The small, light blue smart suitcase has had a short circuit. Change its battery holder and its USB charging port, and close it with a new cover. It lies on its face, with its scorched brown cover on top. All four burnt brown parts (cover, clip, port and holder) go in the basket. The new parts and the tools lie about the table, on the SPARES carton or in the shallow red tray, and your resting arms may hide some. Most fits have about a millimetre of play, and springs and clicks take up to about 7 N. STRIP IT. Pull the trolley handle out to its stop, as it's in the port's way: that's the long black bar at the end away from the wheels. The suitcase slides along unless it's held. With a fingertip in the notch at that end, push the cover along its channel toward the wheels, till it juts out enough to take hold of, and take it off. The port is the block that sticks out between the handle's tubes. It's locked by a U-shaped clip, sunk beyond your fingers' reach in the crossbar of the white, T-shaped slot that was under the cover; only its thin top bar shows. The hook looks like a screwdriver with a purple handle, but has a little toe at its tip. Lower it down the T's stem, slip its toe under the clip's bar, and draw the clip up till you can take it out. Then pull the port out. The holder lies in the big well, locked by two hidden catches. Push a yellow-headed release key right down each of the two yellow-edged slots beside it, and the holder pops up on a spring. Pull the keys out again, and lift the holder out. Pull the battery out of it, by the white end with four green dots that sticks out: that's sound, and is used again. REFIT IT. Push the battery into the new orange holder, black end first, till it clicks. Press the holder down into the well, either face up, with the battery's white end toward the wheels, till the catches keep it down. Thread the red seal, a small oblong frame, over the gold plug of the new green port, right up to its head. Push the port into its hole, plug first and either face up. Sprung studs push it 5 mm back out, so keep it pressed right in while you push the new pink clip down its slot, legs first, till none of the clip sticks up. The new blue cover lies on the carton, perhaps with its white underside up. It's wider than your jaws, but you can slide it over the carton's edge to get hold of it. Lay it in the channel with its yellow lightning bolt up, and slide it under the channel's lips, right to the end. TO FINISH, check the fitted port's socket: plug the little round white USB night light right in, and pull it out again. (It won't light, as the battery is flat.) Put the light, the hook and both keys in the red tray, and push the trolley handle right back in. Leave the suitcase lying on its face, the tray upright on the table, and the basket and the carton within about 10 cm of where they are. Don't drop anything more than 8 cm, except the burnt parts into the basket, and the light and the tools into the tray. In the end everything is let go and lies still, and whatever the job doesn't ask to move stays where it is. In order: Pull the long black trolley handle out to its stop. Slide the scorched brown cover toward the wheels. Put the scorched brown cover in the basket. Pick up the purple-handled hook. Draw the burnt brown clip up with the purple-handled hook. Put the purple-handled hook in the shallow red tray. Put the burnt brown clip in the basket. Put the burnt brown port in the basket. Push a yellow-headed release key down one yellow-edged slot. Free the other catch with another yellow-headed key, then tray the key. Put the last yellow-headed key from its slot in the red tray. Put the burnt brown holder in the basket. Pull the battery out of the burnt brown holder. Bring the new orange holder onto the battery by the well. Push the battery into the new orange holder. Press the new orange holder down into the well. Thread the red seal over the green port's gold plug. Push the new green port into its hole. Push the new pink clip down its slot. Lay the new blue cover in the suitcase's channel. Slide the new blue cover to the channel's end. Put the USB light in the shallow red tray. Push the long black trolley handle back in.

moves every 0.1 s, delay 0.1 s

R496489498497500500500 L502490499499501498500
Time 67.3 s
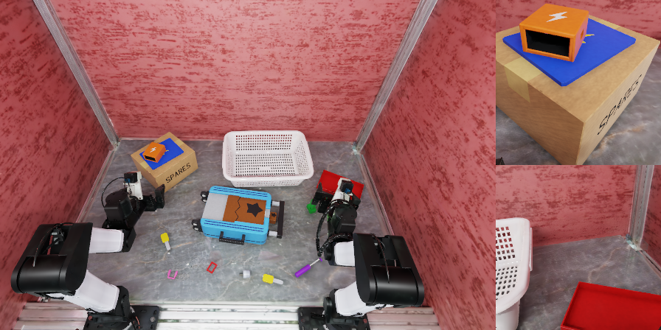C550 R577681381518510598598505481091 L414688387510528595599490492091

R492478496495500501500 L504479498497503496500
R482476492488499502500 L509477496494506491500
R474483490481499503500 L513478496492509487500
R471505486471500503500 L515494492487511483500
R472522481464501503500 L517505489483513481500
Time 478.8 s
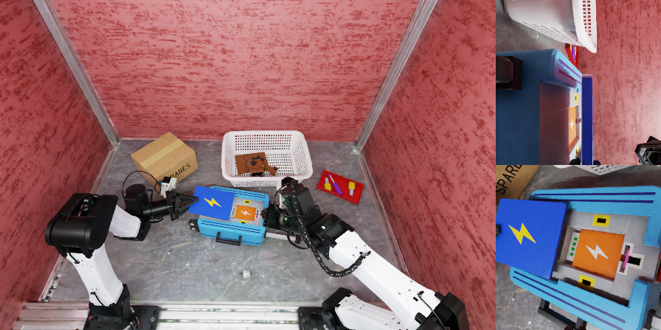C550 R513672350448566554582556510000 L458689374592512537515401496005

L499518499496500501497
L499517499496500501497
L500513499
L500511499
L499511499
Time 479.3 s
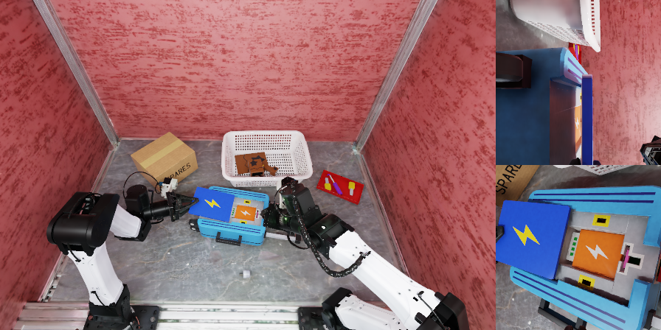C550 R513672350448566554582556510000 L458691373592513537515401497005

L499511499497500500497
L499511499497500500497
L500510500
L500505500
L500504499
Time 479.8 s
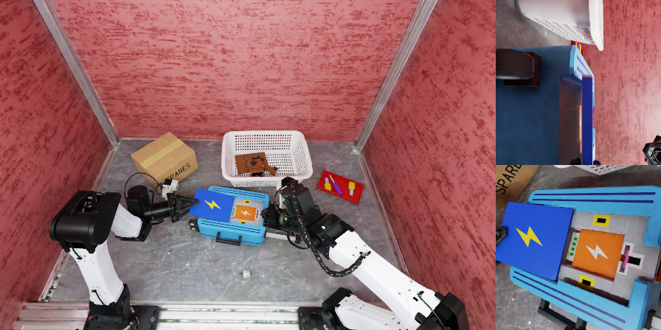C550 R513672350448566554582556510000 L458693373592513536515401498005

L499504499
L499504499
L499504499
L499504499
L500504499
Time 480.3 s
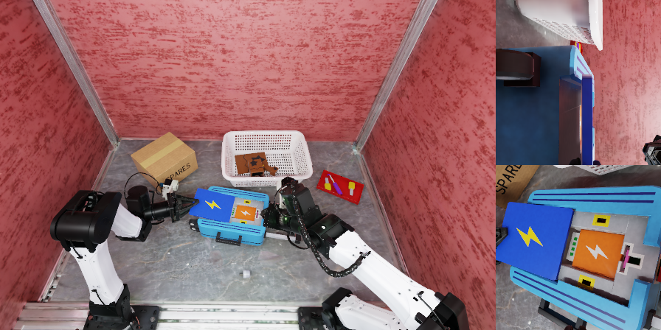C550 R513672350448566554582556510000 L458693373593513536515401498005

L500504499
L500504499
L499503499
L499503499
L500503499
L500503498
L500503499499500501526
L499503499499500501526
L500501500499500500519
L500494502
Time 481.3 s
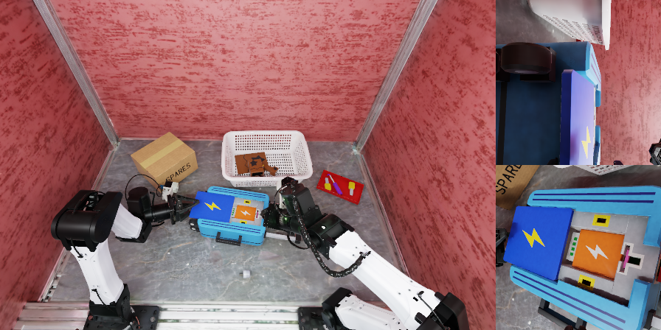C550 R513672350448566554582556510000 L458696372592515536516401500029

L501493502
L501493502
L501498502
L500502503
L492503499
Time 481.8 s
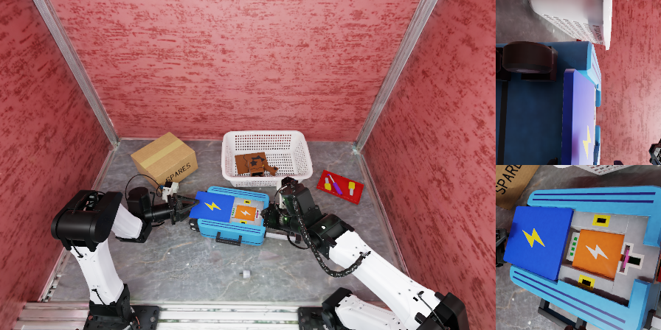C550 R513672350448566554582556510000 L458696373592515536516401500029

L484502496
L476498491
L471498487
L473496486498500505471
L476492487495499510471
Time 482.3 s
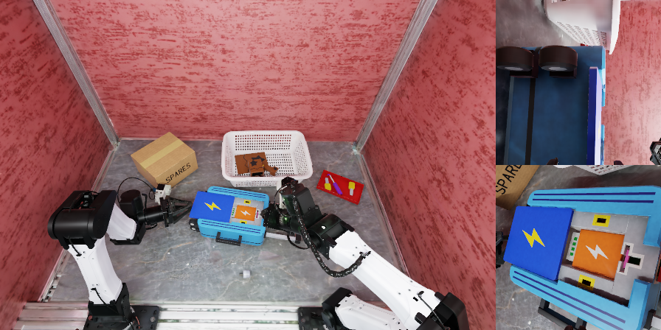C550 R513672350448566554582556510000 L449698372591516539516401502013

L484492491491497514488
L490497495487495517500
L496507497481492518500
L498510498479491519500
L501508499479490520500
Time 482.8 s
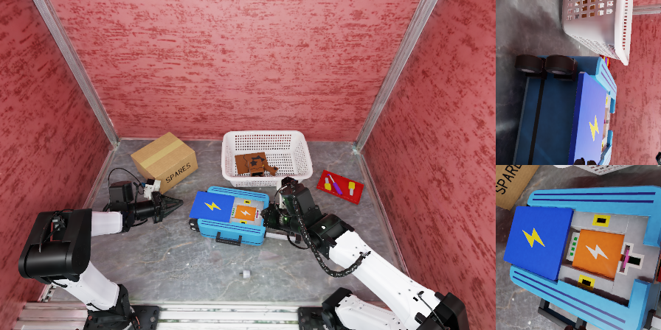C550 R513672350448566554582556510000 L445693372583536543534407513000

L500505502480489521500
L500502503481488521500
L498501503482488521500
L497501503482487521500
L496500502482486521500
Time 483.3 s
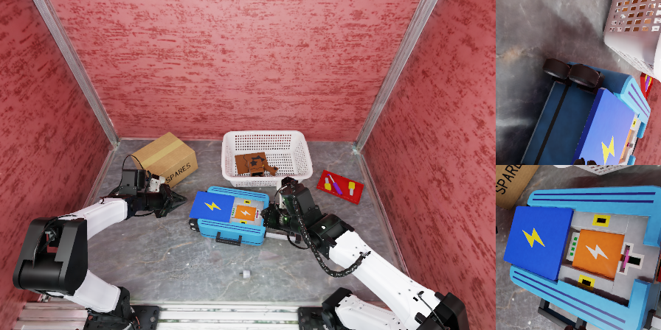C550 R513672350448566554582556510000 L448692375566563541553422533000

L496500502482486521500
L495502502481486521500
L495507501480486521500
L494511499480485521500
L495515495482487518500
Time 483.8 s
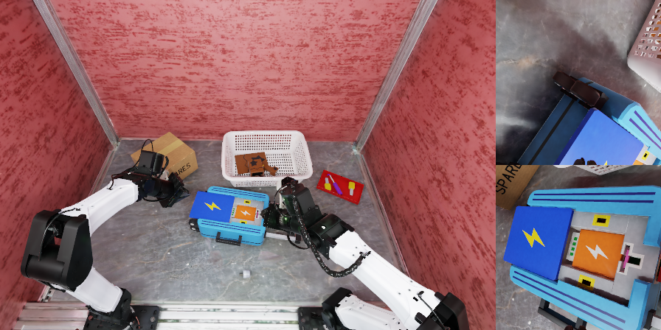C550 R513672350448566554582556510000 L450690380545582536564442551000

L494516493486489515500
L494515493489491512500
L494513494492493508500
L497510496495495505500
L498509497497497503500
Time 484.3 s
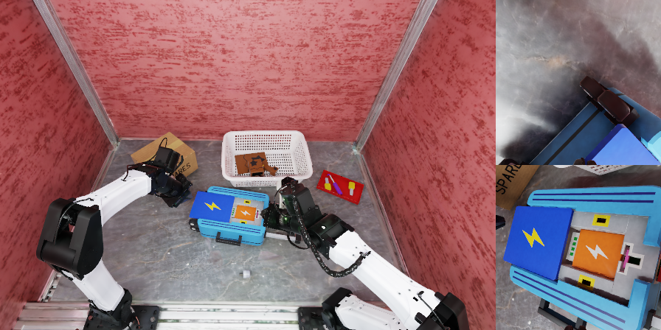C550 R513672350448566554582556510000 L450695379531590530566456562000

L499509497497498503500
L499508497497498502500
L499507497498498502500
L498505497498498502500
L498504497498499502500
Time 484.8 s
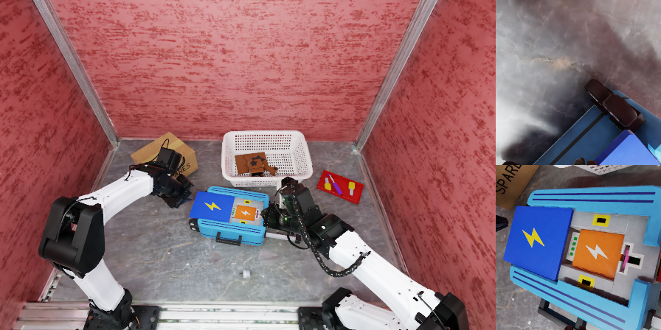C550 R513672350448566554582556510000 L451696379530590530565457562000

L498505496498499502500
L498505496498499502500
L498505496498499502500
L498504497
L498503497
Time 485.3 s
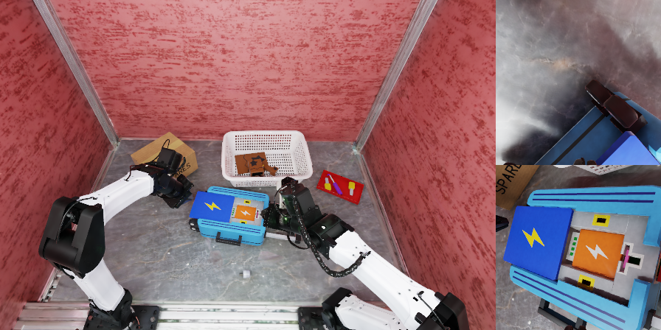C550 R513672350448566554582556510000 L450696379529591530566458563000

L499503497
L499501497
L500501498
hold
hold
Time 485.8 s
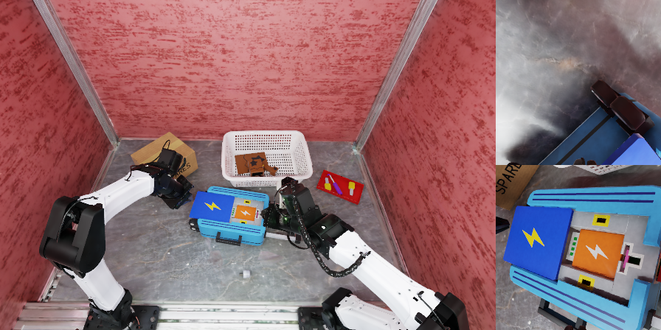C550 R513672350448566554582556510000 L450697378528592529566460564000

hold
L505500497500502499500
L510500495500503499500
L515500493500505499500
L517498493500505499500
L518498492500506499500
L518498492500506499500
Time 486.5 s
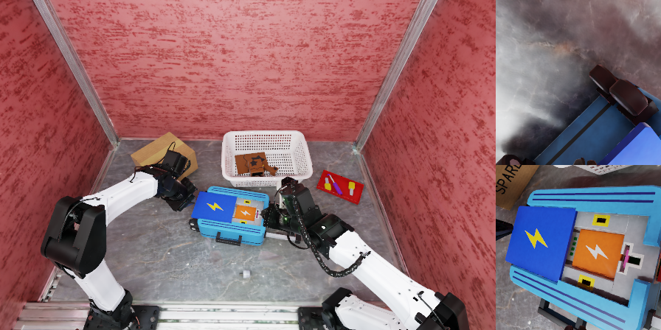C550 R513672350448566554582556510000 L455697376529592527569461561000

L518498491500506499500
L518497492500506499500
L517497492500505499500
L515497493500505498500
L513497495500504498500
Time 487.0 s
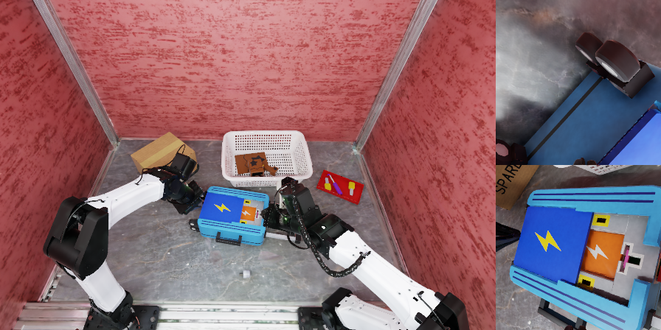C550 R513672350448566554582556510000 L461697372530592524574461556000

L509497497500503498500
L510497497500503498500
L511497497500503498500
L512497496500503498500
L512497496500503498500
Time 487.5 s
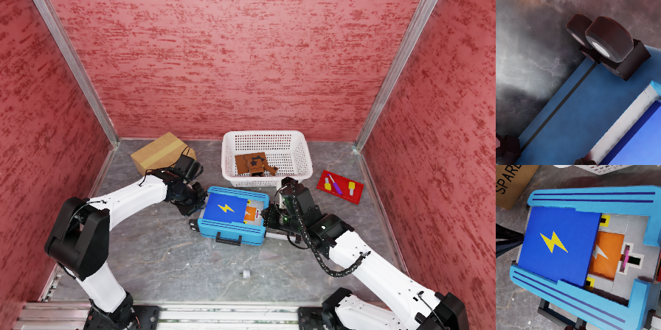C550 R513672350448566554582556510000 L464697370531592523575461553000

L509497498500502498500
L506497500
L504497501
L504497501
L504497501
L504497501
L504497501
L503497502
L503497502
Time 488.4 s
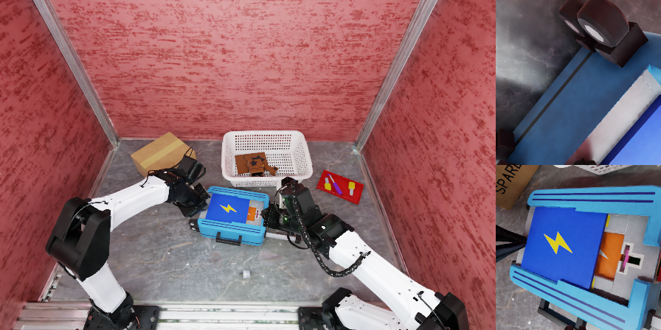C550 R513672350448566554582556510000 L465698370532592523576461552000

L503497502
L502497502
L501497502
L501498501
hold
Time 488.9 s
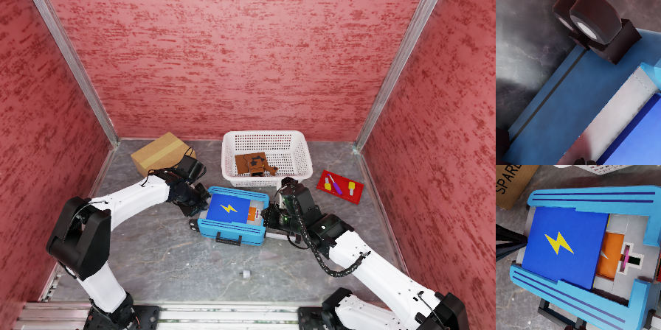C550 R513672350448566554582556510000 L466697370533592522576460552000

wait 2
L499500501
L500502501
L504502499501499500500
L508501498501498500500
L511502498501496500500
L511502498500495500500
L510503498500494500500
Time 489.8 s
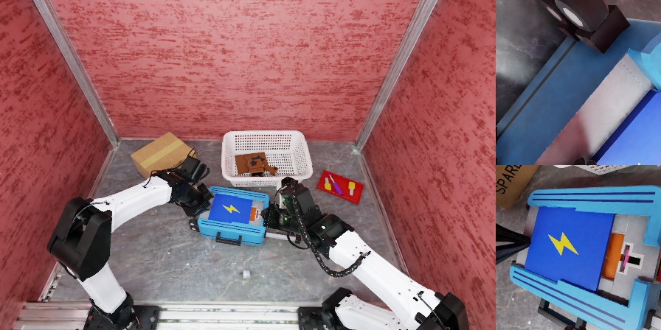C550 R513672350448566554582556510000 L469697369533591523574459553000

L509503499500493501500
L510503500500493501500
L510503500500493501500
L510504500500493501500
L508504500500493501500
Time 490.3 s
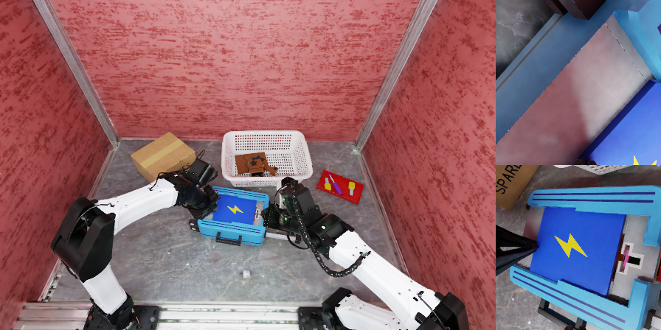C550 R513672350448566554582556510000 L475696367533591525571459557000

L508505501500493501500
L508505501501492501500
L508505501501492502500
L507504500500493502500
L504504501500494502500
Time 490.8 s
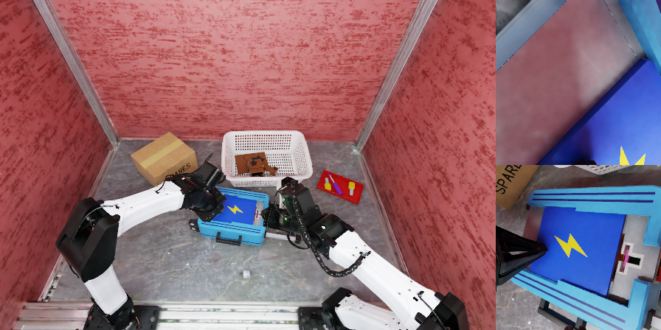C550 R513672350448566554582556510000 L480696366531591527567459561000

L502505501500496501500
L501505500499498500500
L501505500
L503505499499500499500
L506505497499501499500
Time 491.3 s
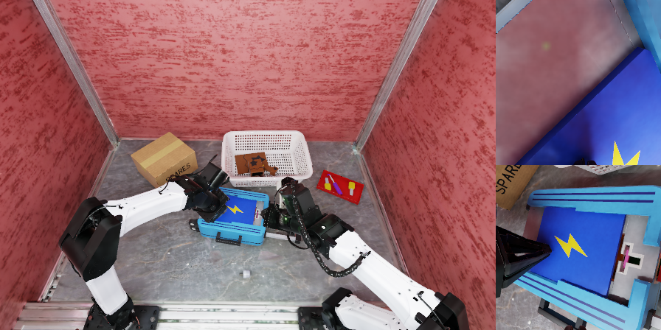C550 R514672350448566554582556510000 L481696366531591527566458563000

L506505497
L504505498
L501505499
L500505500
L500505500
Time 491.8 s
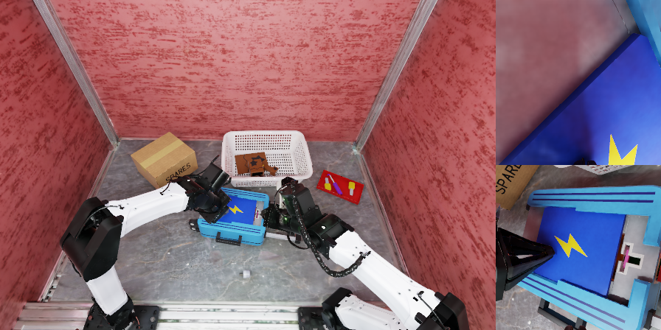C550 R514672350448566554582556510000 L483696365533591527566458562000

L500505500
L499505499
L499505499
L498505499
L498505498
L497505498
